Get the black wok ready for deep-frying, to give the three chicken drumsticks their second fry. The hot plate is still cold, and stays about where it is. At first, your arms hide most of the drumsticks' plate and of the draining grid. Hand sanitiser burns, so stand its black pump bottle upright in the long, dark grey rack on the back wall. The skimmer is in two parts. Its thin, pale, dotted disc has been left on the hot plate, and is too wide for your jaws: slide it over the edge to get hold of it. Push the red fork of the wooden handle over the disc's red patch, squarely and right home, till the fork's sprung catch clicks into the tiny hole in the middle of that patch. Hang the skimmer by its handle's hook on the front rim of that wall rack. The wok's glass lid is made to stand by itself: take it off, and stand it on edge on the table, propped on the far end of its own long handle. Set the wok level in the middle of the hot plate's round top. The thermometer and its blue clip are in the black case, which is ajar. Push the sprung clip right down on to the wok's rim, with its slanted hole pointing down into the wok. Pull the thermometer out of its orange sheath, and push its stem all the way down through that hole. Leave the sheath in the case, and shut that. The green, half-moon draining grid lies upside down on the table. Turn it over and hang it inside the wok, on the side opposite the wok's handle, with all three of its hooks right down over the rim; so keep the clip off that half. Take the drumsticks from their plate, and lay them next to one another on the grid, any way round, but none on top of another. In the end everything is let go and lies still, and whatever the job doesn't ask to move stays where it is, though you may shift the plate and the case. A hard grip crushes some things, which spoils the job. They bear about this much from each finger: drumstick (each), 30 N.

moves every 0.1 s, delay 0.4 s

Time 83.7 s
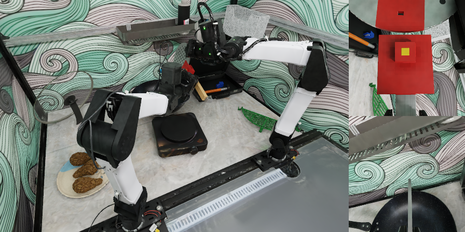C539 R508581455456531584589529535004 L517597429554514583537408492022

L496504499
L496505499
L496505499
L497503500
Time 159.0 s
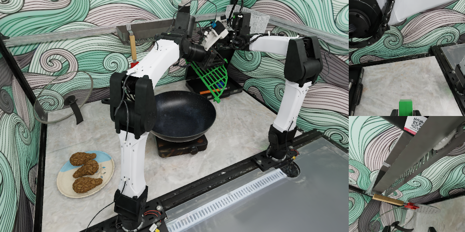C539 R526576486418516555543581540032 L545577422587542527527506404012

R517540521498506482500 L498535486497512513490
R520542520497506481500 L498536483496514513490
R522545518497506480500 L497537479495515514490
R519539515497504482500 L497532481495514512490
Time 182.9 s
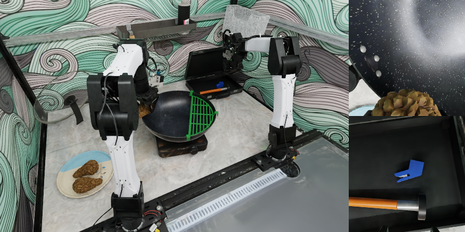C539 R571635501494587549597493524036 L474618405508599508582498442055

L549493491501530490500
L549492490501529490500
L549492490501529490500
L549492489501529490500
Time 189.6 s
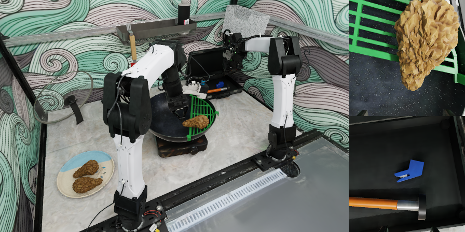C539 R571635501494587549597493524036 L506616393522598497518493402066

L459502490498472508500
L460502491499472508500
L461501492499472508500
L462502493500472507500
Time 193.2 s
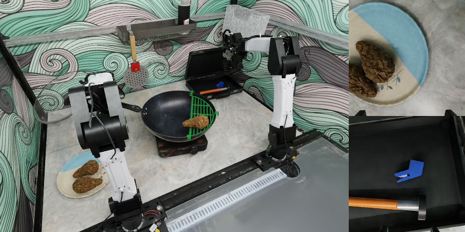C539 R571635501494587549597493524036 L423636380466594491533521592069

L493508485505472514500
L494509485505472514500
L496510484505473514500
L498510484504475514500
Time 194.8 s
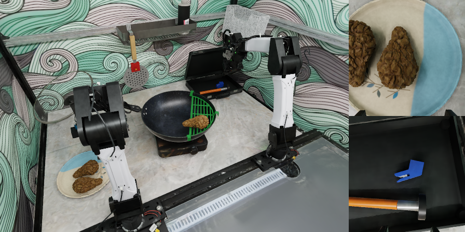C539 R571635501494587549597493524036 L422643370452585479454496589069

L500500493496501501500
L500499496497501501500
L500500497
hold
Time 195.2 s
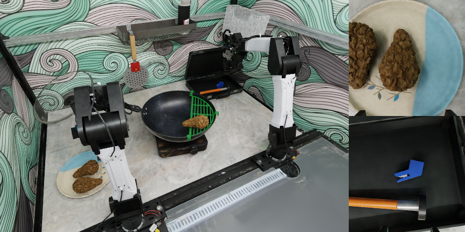C539 R571635501494587549597493524036 L422644368450584477454497589069

hold
hold
hold
hold
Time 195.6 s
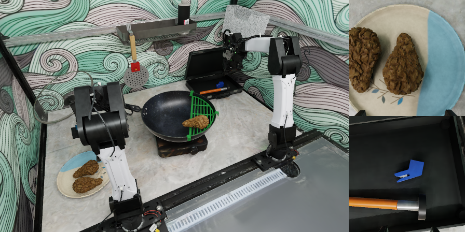C539 R571635501494587549597493524036 L421643368449582476454498589069

L497509496500503499500
L494517493500506499500
L494514495501505499500
L493504503504503500500
L487503512509503502500
L482510513510503502500
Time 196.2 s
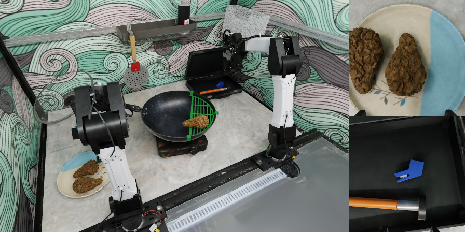C539 R571635501494587549597493524036 L422645366449582474456501590069

L483509510509502502500
L483509509508502502500
L484509509507502503500
L484511506506501502500
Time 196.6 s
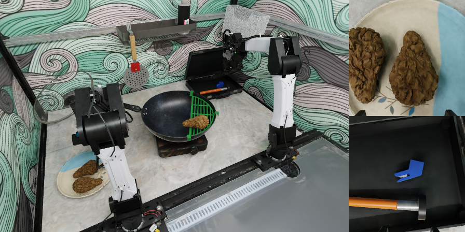C539 R571635501494587549597493524036 L421650364450582474459503591069

L486510504504500502500
L488508503503500502500
L490507502
L491506500502500501500
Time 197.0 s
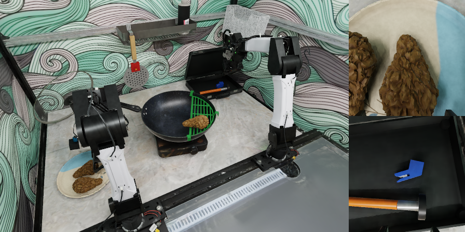C539 R571635501494587549597493524036 L417655364449583478460500592069

L490506500
L491506500502499501500
L492506501
L493503503
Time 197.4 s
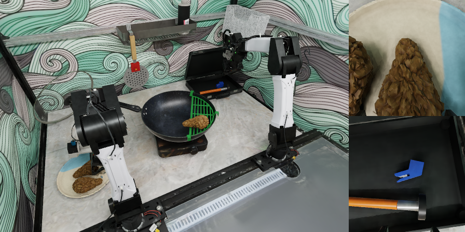C539 R571635501494587549597493524036 L415658363449583478460500592069

L494501503
L494500503
L494500503
L494499503
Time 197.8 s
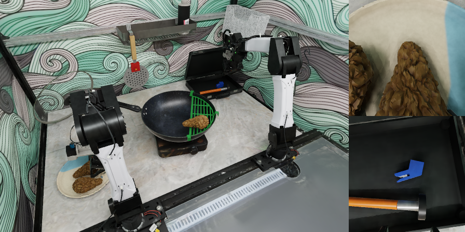C539 R571635501494587549597493524036 L414660361449583477459500591069

L495499503
L496499503
L497499503
L498499502
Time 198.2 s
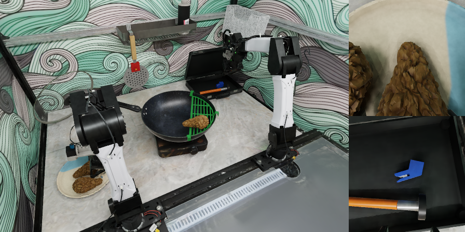C539 R571635501494587549597493524036 L414660361449583477459500591069

hold
hold
hold
hold
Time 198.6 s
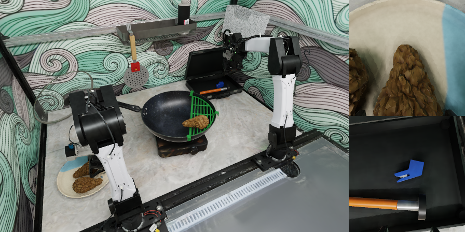C539 R571635501494587549597493524036 L413660362449583478459498591069

L500499500500500500495
L500499500500500500495
L500499500500500500495
L500499500500500500495
L500499500500500500495
L500499500500500500495
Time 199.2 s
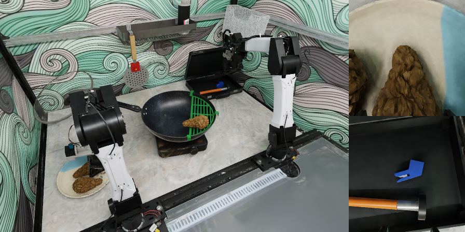C539 R571635501494587549597493524036 L412660362448583479459498591065

L500499500500500500495
L500500500500500500495
L500500500500500500495
L500499500500500500495
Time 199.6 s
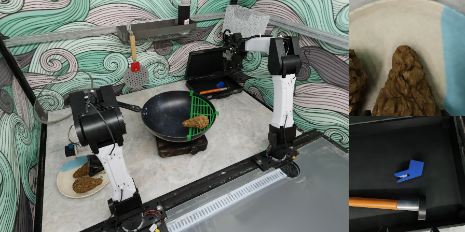C539 R571635501494587549597493524036 L412660362448583479459498591058

L500500500500500500495
L500500500500500500508
hold
hold
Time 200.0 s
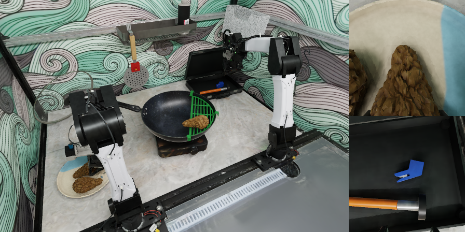C539 R571635501494587549597493524036 L412660362448583479459498591055

hold
L502479495497500499500
L505459490494500497500
L507447498494507494500
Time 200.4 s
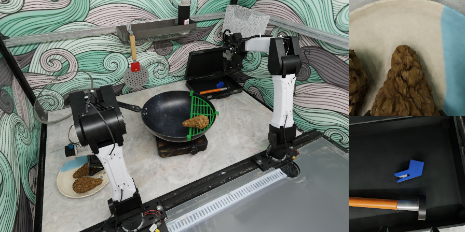C539 R571635501494587549597493524036 L412660362448583479459498591054

L510444506495514492500
L515459508493520488500
L520473508491524486500
L524481510491526485500
L525482513492527485500
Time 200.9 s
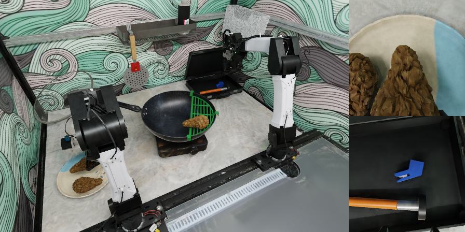C539 R571635501494587549597493524036 L412646363449583479463501593054

L524479515495527485500
L524477516496527486500
L525478515496527486500
L526478515496527487500
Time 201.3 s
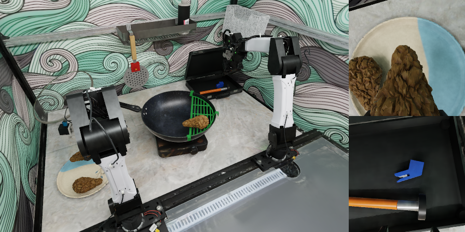C539 R571635501494587549597493524036 L416639367455587481485513598055

L527479515496528487500
L527479514497528487500
L528480514497528487500
L529480514498528487500
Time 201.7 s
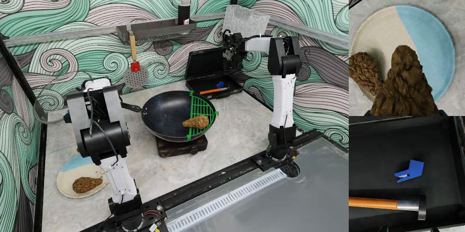C539 R571635501494587549597493524036 L421633372461591487511518598055

L530480515498528488500
L530481515498528488500
L531483515498528488500
L531485515498528488500
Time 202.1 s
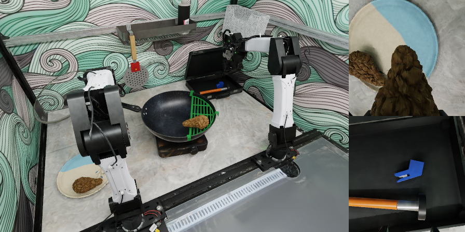C539 R571635501494587549597493524036 L427628377468594492538520590055

L532487515498528488500
L532488515498528488500
L533489515498528488500
L534489516499529488500
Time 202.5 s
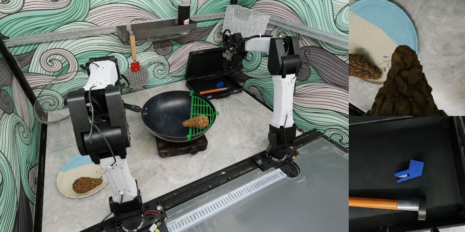C539 R571635501494587549597493524036 L434622381474597498559518579055

L535490516499529488500
L535490516500529488500
L535490516501529488500
L536491516501529488500
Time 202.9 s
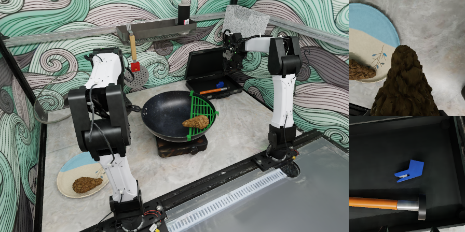C539 R571635501494587549597493524036 L443617385483599501581514557055

L537491516501529488500
L538492516501529488500
L538493516502529488500
L539493515503529488500
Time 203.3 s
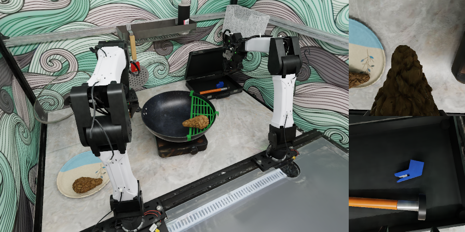C539 R571635501494587549597493524036 L452614389492600503594507533055

L539493515503529488500
L539493516504529488500
L540495517504529488500
L540496516504529487500
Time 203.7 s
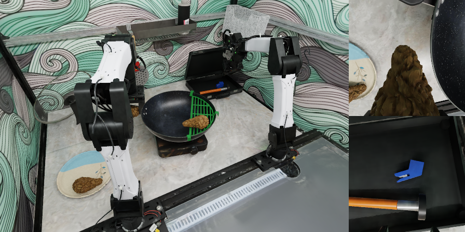C539 R571635501494587549597493524036 L460612392499600504600501509055

L541496516505529487500
L542496515505529487500
L543496515506529487500
L543496515506529487500
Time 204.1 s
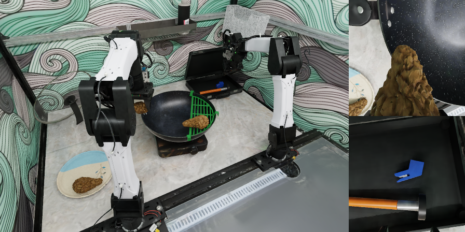C539 R571635501494587549597493524036 L470610396508600505598493479055

L543497515506529486500
L543497515507529486500
L544497514507529486500
L545497514508529486500
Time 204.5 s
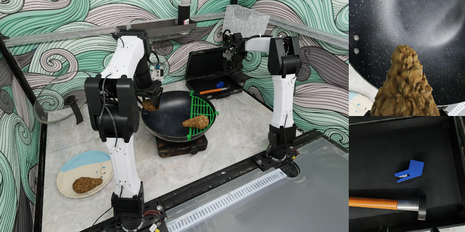C539 R571635501494587549597493524036 L479610399515599504589488457055

L546497515509529485500
L546498515509529485500
L546498516510529484500
L546498516510529484500
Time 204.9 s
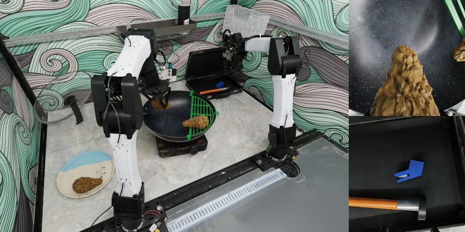C539 R571635501494587549597493524036 L488610401523597502574484434055

L547498515510529483500
L547498514510529483500
L547498512511529483500
L548498511511529482500
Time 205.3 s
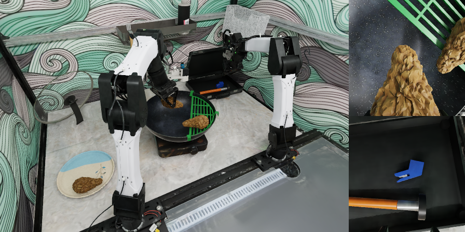C539 R571635501494587549597493524036 L497610403530595500553483417055

L548498510511529482500
L548497510511528481500
L547498510511527482500
L546499510511526482500
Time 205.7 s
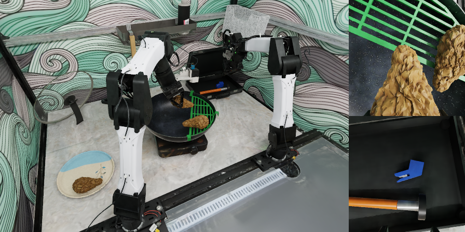C539 R571635501494587549597493524036 L508612405539592497525487404055

L541506511510520484500
L534511510508514485500
L529515509507510487500
L524510507505507488500
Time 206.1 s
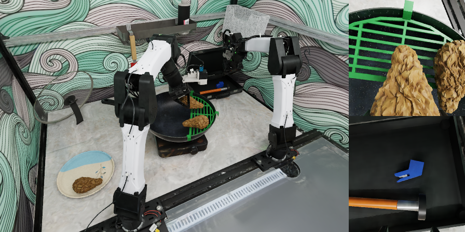C539 R571635501494587549597493524036 L515613406545589494502492400055

L522504504504505489500
L520499501503504489500
L519500497501503490500
L518498496500503491500
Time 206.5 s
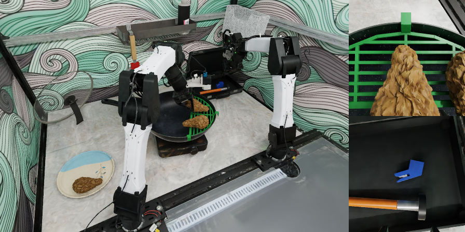C539 R571635501494587549597493524036 L520619408548587493490498401055

L517496496501503491500
L516498495500503492500
L515501494500503492500
L514500494499503493500
